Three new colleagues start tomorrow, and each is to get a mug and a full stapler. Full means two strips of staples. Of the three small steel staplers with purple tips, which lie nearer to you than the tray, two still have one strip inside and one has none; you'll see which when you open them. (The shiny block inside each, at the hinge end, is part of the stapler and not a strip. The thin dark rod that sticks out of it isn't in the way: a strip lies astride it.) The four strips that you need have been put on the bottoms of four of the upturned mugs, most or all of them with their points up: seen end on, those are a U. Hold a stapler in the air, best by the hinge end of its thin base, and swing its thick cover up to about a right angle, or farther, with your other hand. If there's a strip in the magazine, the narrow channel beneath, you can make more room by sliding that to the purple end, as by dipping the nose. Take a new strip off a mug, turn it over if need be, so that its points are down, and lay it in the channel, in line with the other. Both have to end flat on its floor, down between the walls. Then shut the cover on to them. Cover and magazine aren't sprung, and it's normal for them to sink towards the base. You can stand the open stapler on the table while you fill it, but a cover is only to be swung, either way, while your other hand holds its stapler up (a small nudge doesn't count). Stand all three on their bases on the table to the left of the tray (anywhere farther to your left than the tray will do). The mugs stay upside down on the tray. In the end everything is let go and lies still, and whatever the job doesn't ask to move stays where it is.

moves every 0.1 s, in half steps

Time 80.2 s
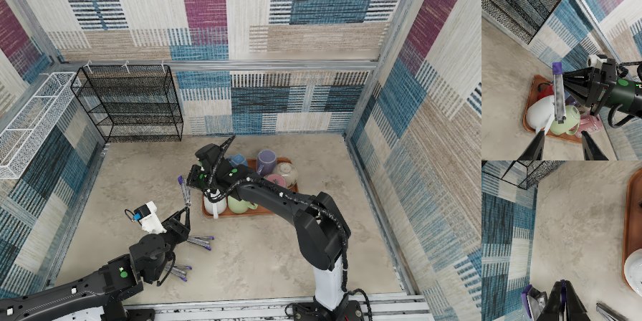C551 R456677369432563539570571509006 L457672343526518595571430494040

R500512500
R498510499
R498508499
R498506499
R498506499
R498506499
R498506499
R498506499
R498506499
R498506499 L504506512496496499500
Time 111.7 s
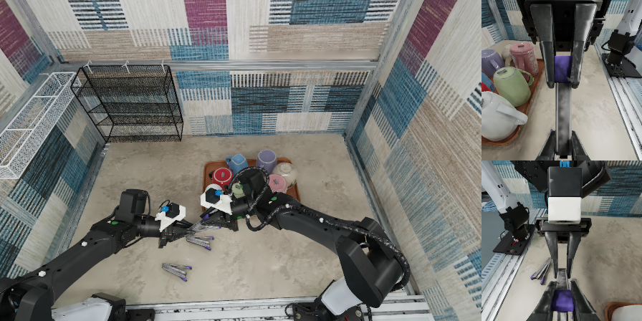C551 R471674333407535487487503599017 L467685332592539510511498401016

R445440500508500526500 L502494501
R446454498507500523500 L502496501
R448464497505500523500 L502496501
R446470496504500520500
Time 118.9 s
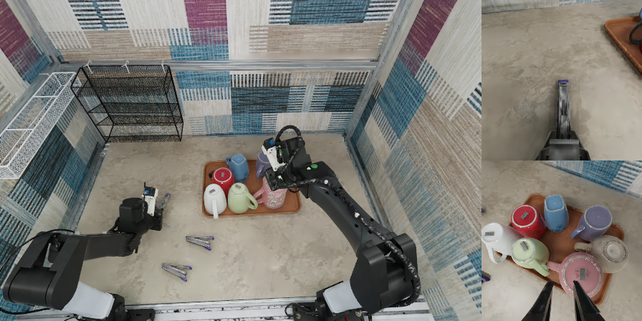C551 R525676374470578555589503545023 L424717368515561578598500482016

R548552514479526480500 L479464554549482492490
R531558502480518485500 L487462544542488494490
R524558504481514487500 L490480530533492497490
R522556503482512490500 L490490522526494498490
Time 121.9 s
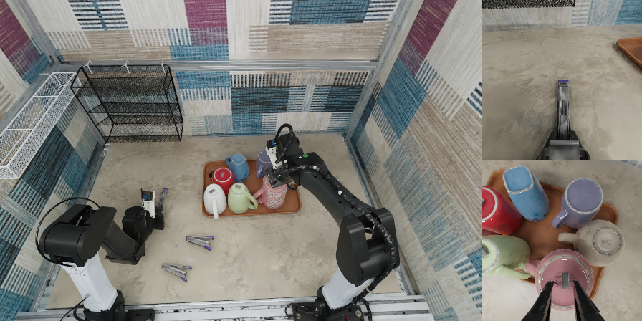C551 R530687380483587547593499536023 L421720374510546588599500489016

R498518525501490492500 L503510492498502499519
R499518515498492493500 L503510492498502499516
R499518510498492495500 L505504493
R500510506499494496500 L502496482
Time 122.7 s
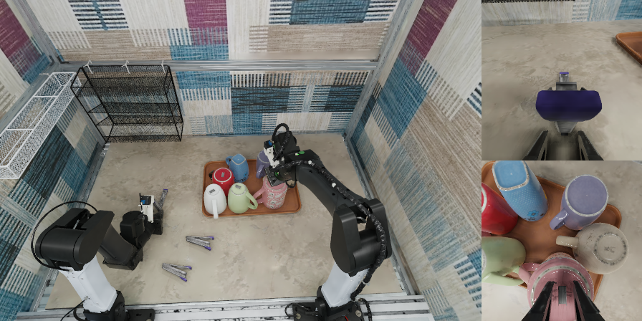C551 R530691382484588544592497539023 L421721369510548587599500489033

L503476491507502498500
L504474489509502499500
L503470491509502499500
L505466493511502498500
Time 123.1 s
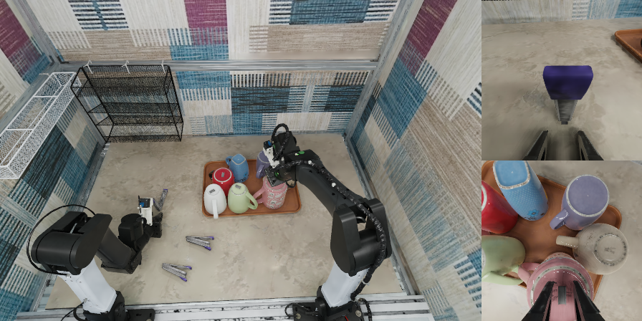C551 R530691382484588544592496540023 L420721366510549587599500489033

L504464495511502498500
L506466502513502498500
L506468508513502498500
L505470510511502498500
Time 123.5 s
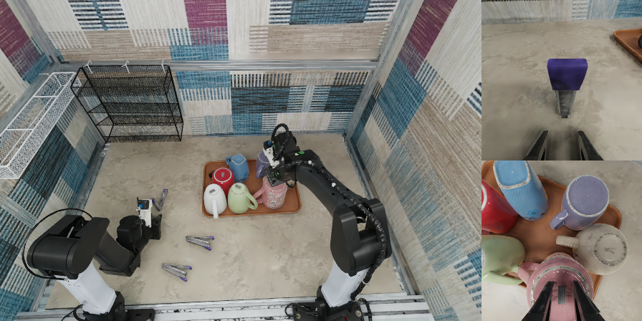C551 R530691382484588544591496540023 L420720364510548587599500489033

L507470511511502498500
L507470511511502498500
L507468511513502498500
L505472510511502498500
L504478508509502499500
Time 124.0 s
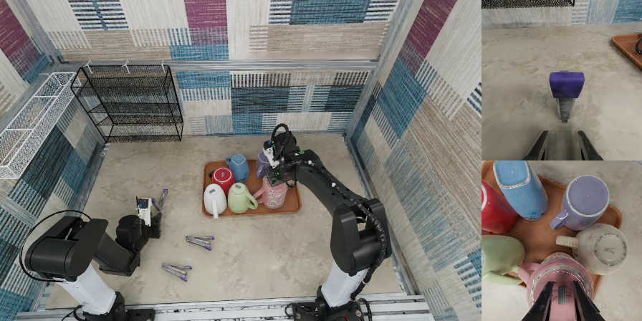C551 R530691382484588544591496540023 L420718365510546588599500489033

L504484506507502498500
L502490505
L501496503
hold
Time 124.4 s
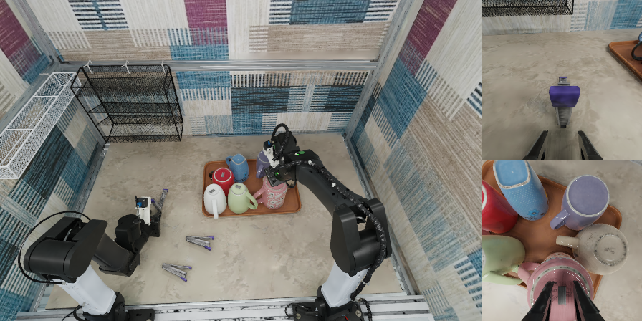C551 R530691382484588544591496540023 L421716366511543590599500488033

hold
L501506498
L499506497
L499506497
L499506497
L499506497
L499506497
L499506497
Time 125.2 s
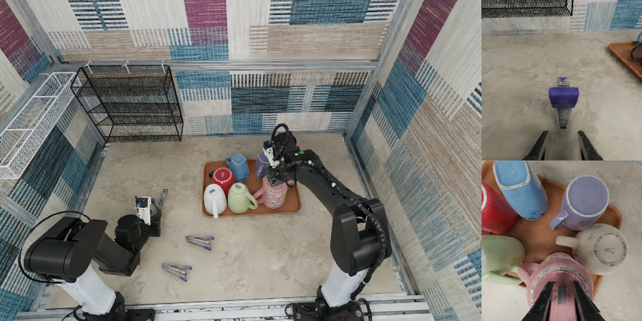C551 R530691382485588544592496540023 L421716366511543590599500488033

L500504500
hold
hold
R500504500499500502495
R499508502497500501495
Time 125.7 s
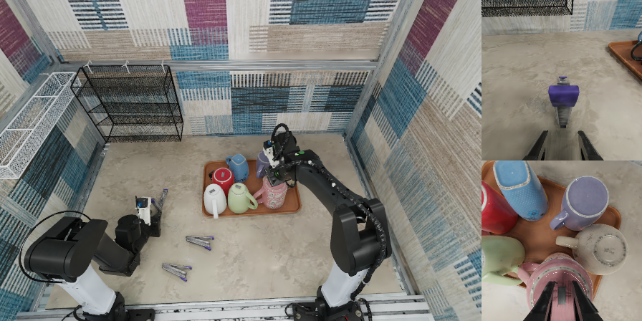C551 R530691383484588544592496540019 L421716366511543590599500488033

R499508502
R498506499
R498500499500500500495
R498496499502500501495
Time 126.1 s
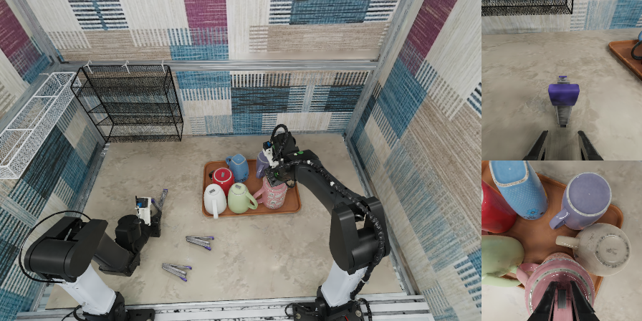C551 R529692383485589543591496540015 L421716366511544589599500488033

R498496499502500501495
R500496500501500503495
R501498498499500502495
R501498498500500500495
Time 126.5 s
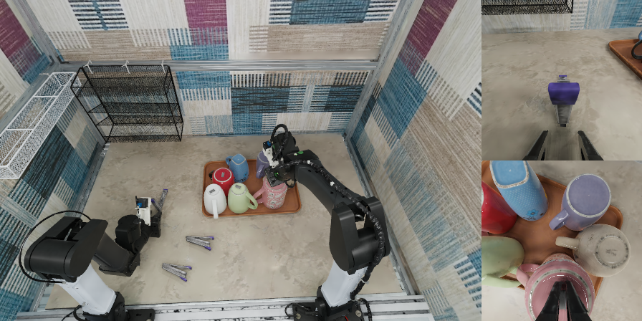C551 R529692383485589544591496540005 L421716366511544589599500488033

R501498498500500500495
hold
hold
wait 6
R500496494500500500520
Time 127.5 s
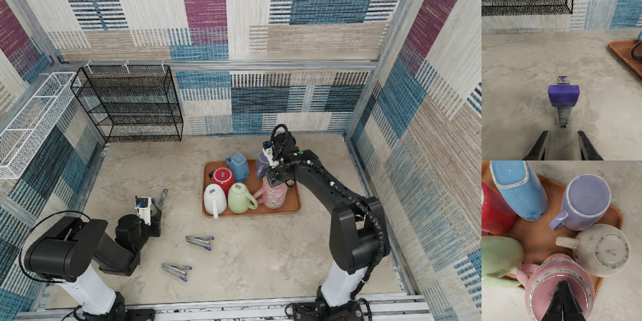C551 R529692383485589544591496540003 L421716366511544589599500488033

R502492488501502503520
R502492488501502503514
R503494491
R502496494
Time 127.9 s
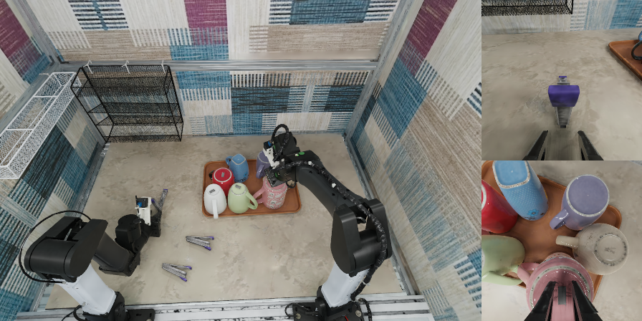C551 R530691382484588544592496540020 L421716366511544589599500488033

R502500494
R500500494
R500500494
R501498498
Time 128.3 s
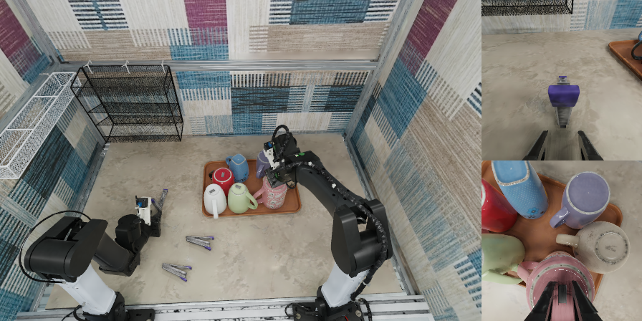C551 R530691382485589544592496540020 L421716366511544589599500488033

R500496500
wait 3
R500504500498498499500
R500508500
R500514500496498499500
R500520500494498498500
R500518500494498498500
R500518500494498498500
R500518500494498498500
R498518499494498498500
R500518500494498498500
R500518500494498498500
R500516500
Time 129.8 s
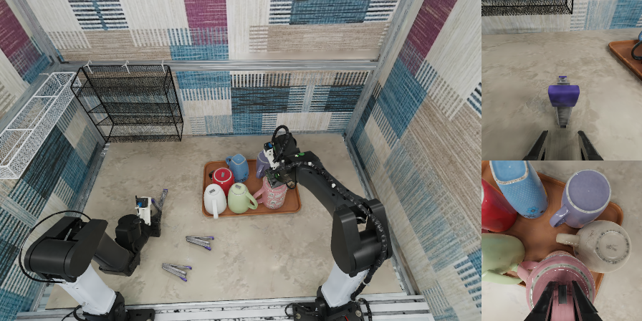C551 R530692381485589543592497539020 L421716366511544589599500488033

R500512500
R500506500
R500506500
R500506500
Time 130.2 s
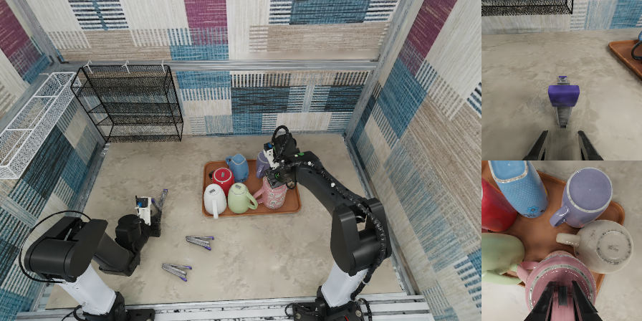C551 R530693382484589543592497540020 L421716366511544589599500488033

R500506500
R501506498
R501506496
R501506496
R501506496
R501506496
R501506496
R502508494
R502510494
R502510494
R502510494
R502510494497500497495
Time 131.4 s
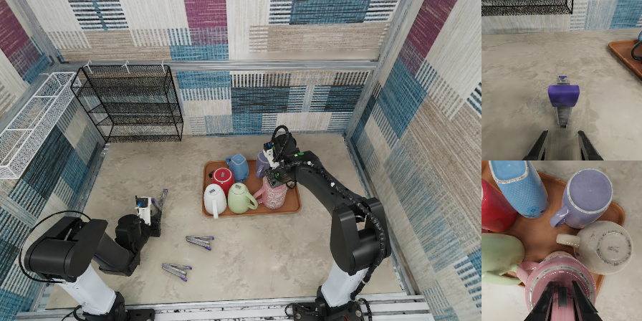C551 R530693382484589543592497540019 L421716366511544589599500488033

R502510494497500497495
R502510494497500497495
R504510495497500497495
R506510496497500497495
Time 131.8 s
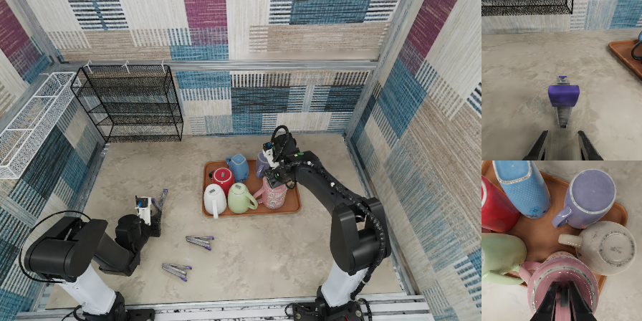C551 R529693382483589542591498541012 L421716366511544589599500488033

R506510496498502495495
R506510496498502495495
R508510496498502495495
R510510497498502495495
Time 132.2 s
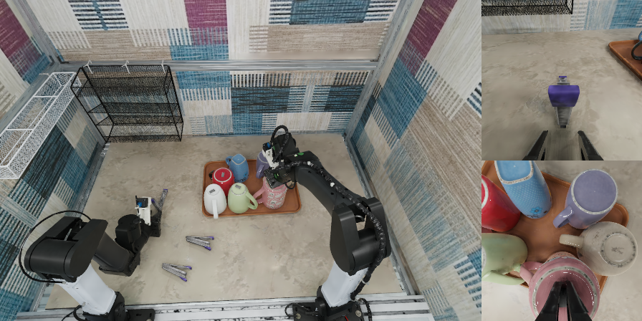C551 R529693382482589542591498541007 L421716366511544589599500488033

R510510497498502495495
R508510496498502495495
R508510496498502495508
R508510496
R510510497
R510510497
R508510496
R508508496
R508510496
R508510496
R508510496
R508510496
R510510497
R510510497
R508510496
R508494494501502496500 L513506487490504492495
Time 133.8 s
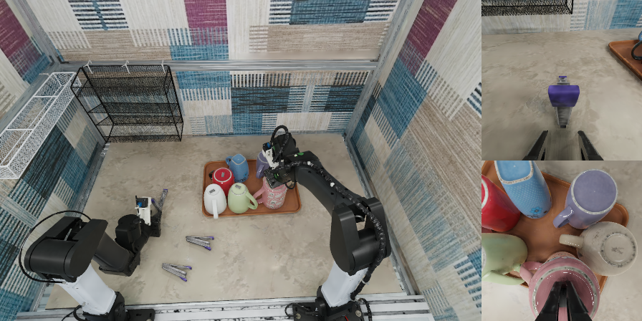C551 R529693382483589542591498541007 L421716366511544589599500488033

R509478493507502498500 L524510474481508483495
R510464491511502499500 L538496464478510471495
R510448489513502500500 L547482461478512461495
R494446481508502513500 L552478459478512454495
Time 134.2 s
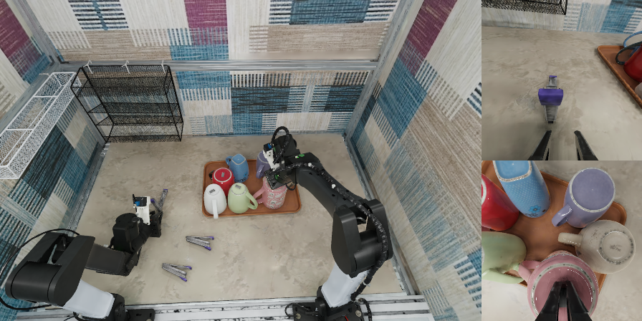C551 R530693381484589543591497541007 L425712363520546587598486485025

R472444476505500527500 L555480458475512451495
R451436470502502543500 L557478458475512451500
R435430467499504557500 L558472461477512450500
R429426467499506563500 L559466463479512450500
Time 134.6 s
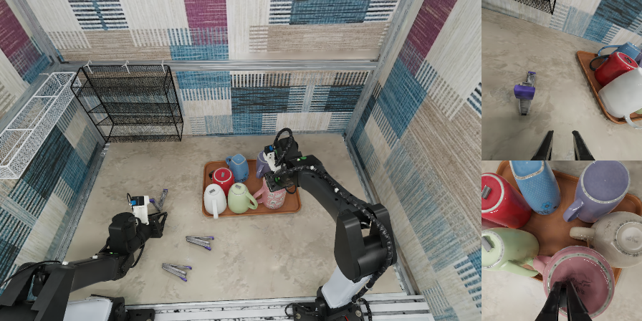C551 R527692377476588540592508539007 L431707359534545583592465482022

R426422468498506567500 L557464465479512450500
R422418473500506568500 L556460466481512451500
R419412476503506571500 L555456468482512449500
R419408478505506572500 L555452468483512450500
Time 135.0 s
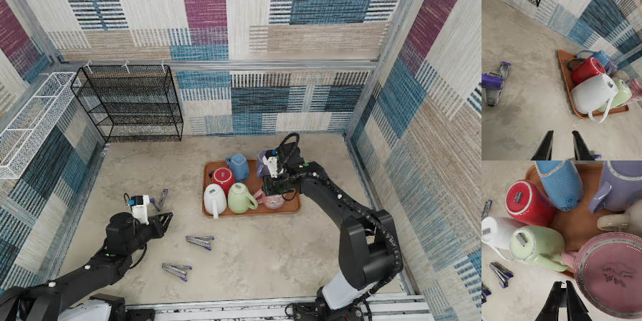C551 R519692370457584533589533531007 L439700355548540578580443480022

R416398479507506572500 L555450470483512450500
R413392483511504572500 L554446472485512451500
R415390483511504572500 L554444472485512451500
R417388482511504572500 L552442473486512449500
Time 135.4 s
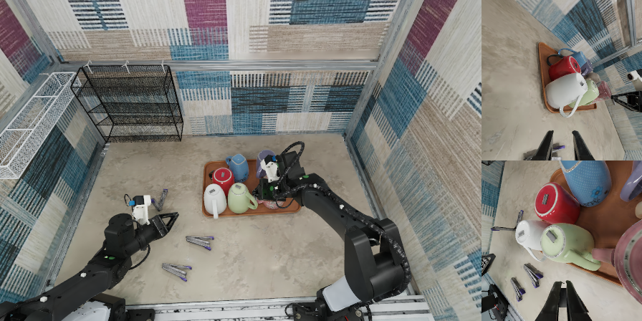C551 R510690364437571532578559522007 L448692350561531572561423482022

R419384483512504574500 L552438473488512449500
R419380483512504574500 L549434475490510448500
R422376481514504575500 L550430473493510447500
R424370482516504575500 L548428472493510447500
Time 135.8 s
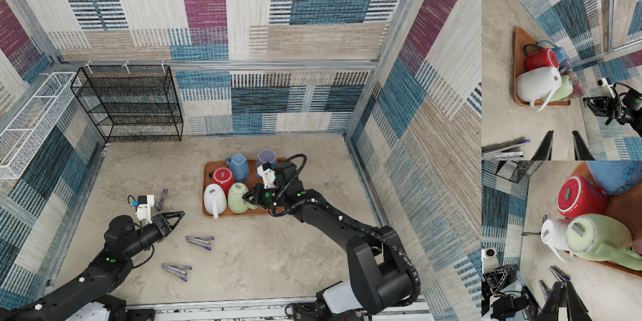C551 R501688359423555533562578512007 L455684347571519568540409484022

R426368481516504577500 L544434471493510447500
R429368478514504577500 L543438468491510446500
R433366475513506579500 L543440468491510446500
R436372471510506575500 L543448473487510451500
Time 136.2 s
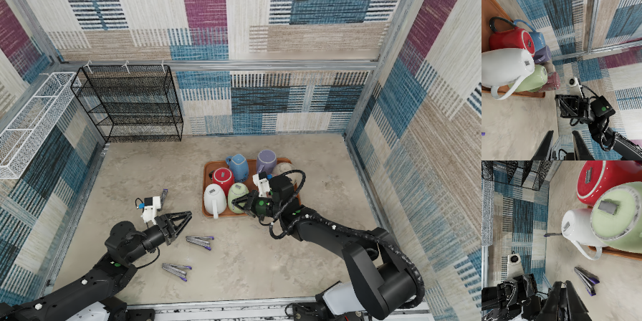C551 R492686353414537534540591503007 L464677342579505561515402488022

R443376476507506570500 L541456480485508457500
R456382487511506561500 L528464486486504466500
R465394496511506553500 L522474497491502476500
R473406497510504544500 L519480507494500485500
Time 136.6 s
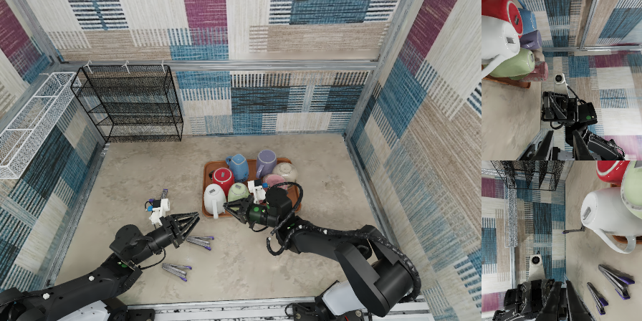C551 R485683349409522535522598496007 L469674339582499558501400496022

R476412496512504538500 L519486511497500490500
R479414495514502534500 L519478513500500494500
R479418495514502532500 L517472512505500493500
R480422495513502530500 L515474512504500495500
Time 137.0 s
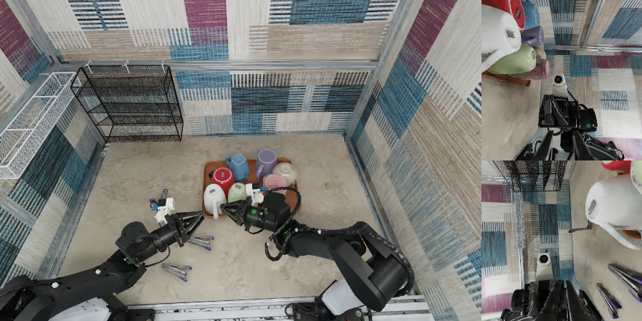C551 R483682347408516536514599492007 L472675341583500557500400500022

R481424493513500530500 L516480510503502497500
R483424494514500528500 L516482510
R486424497516500527500 L511484506
R489422501519500524500 L508484503
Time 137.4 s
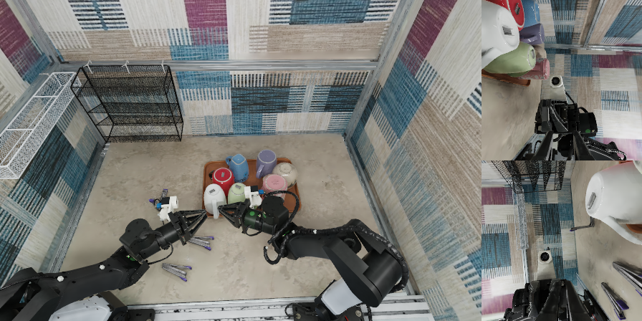C551 R482683346408514537511599489007 L474675342583501556500400501022

R491420501520500522500 L504480501504500495500
R492422499521500520500 L502480501506500496500
R492424499519500519500 L501480503506500496500
R492424499519498519500 L501480503506500496500
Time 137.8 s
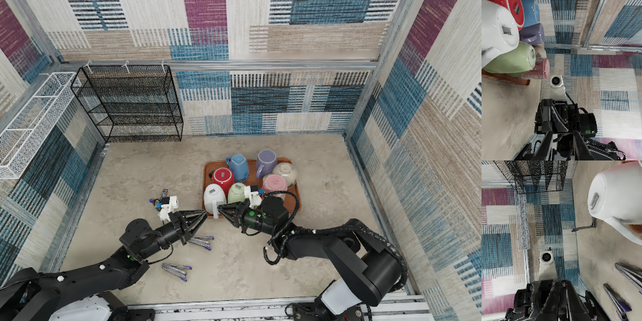C551 R481682347408513537510599489007 L474675342583501556500400501022

R494428500519498519500 L502482501506500496500
R496434501518500517500 L502486501
R496444501514500513500 L500492500
R497462501510500508500
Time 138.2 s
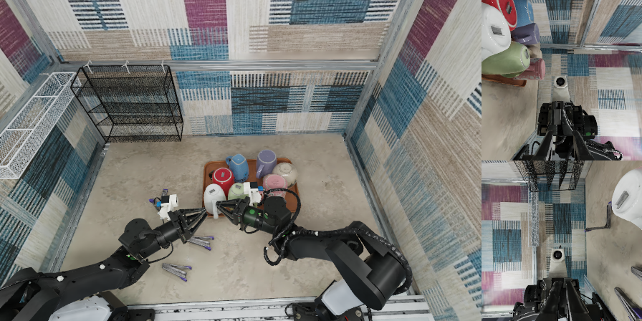C551 R481675346407505537503600495007 L475673342583498555498400499022

R499482504
hold
R501508503
R501508503
R501508503
R501508503
R499508502
R499508502
R499506502
R499506502
R499506502
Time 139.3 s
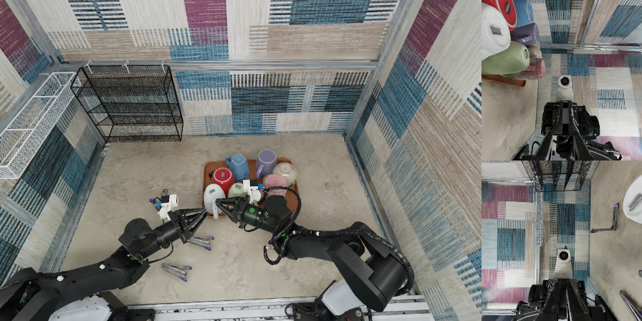C551 R480672347407501538501600498007 L475672342583498555498400499022

R499506502 L510498501
R500506500 L520498505499504502500
R500506500 L525498508
R500504500 L524506510498504506500
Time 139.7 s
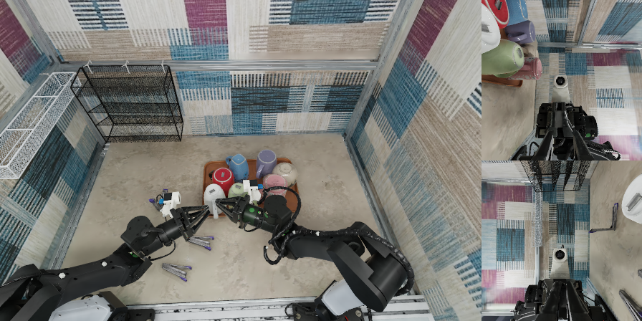C551 R480672347407502538501600498007 L477670343584497554497400498022

R500504500 L523512508498504506500
L517512506498504506500
L517516506498502506500
L517514506498502506500
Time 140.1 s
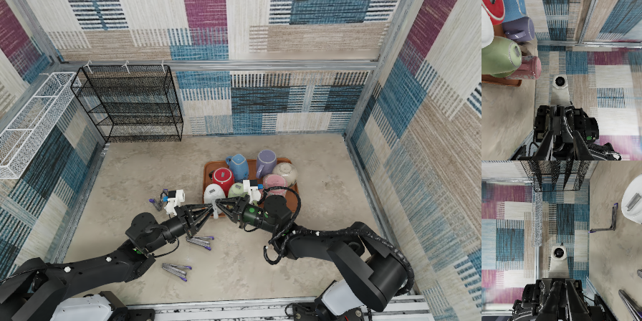C551 R480673347407502538501600498007 L480670344585497553498400498022

L518514508498502506500
L512512508
L507512505
L504512501
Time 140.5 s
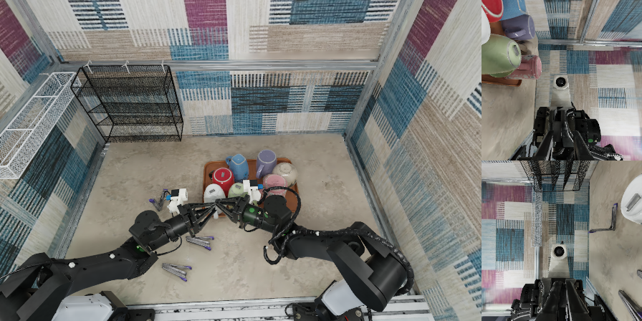C551 R480673347407502538501600498007 L482670345585498552498400499022

L504512501501500504495
L504512501501502504495
L504510501501502504495
L503506499501502504495
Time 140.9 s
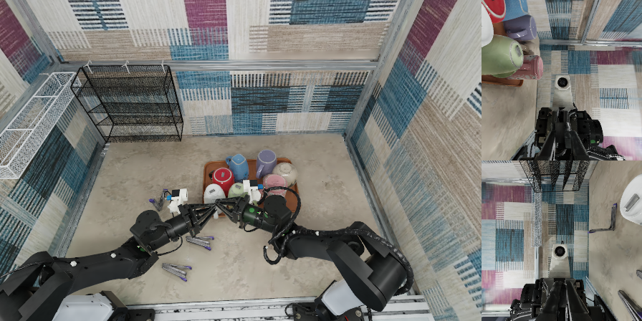C551 R480673347407502538502600498007 L482671345585499552500400499015

L503504499499502502495
L503504499499500502495
L501502498500500500495
L501500498500500500495
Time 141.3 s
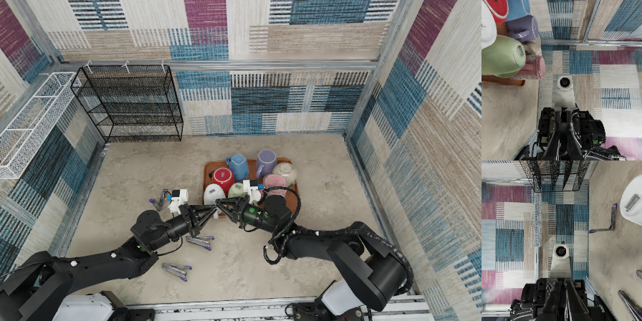C551 R480673347407502538502600498007 L482672345585500552501400499008

L501498498500502500495
L501498498500502500495
L501498498500500500495
L500498500500500500508
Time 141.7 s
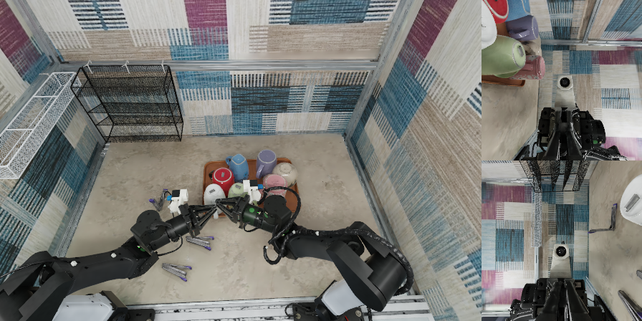C551 R480673347407502538502600498007 L482672345585500552501400499007

hold
hold
hold
hold
R500500500500500500514
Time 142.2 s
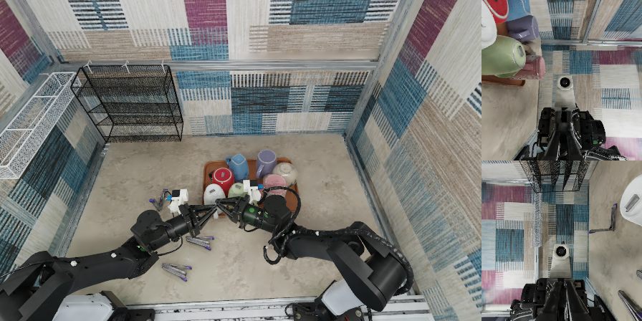C551 R480673347408502538502600498007 L482672345585500552501400500007

R500500500500500500513
R500500500500500500508
hold
L499504497
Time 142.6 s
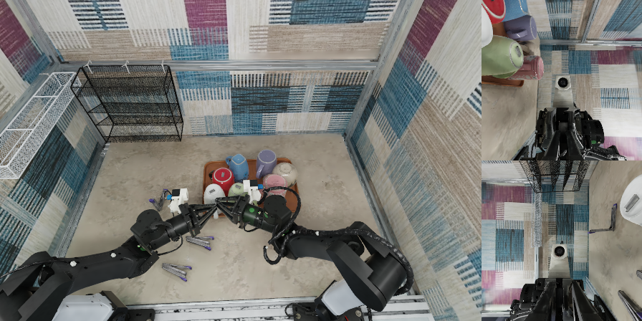C551 R480673347408502538502600498020 L482671345585500552500400499007

L499504497
L499506497
L498506499
R512500496 L498506499
R524500491499502502500 L498506499
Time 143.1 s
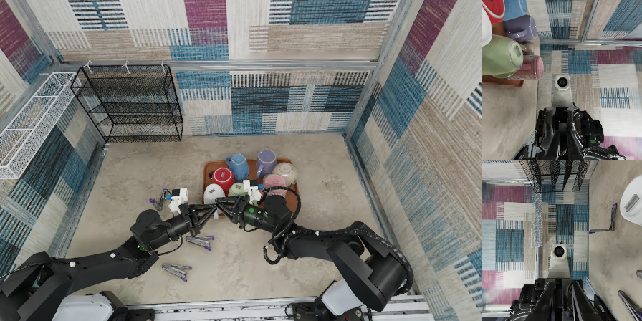C551 R481673347408503538502600497020 L482671345585500552500400499007

R533500484499504502500 L484506490500498500500
R541496480 L469504481501496498500
R529508485501496492500 L460520486495502509500
R517522489500488481500 L462540500486508523500
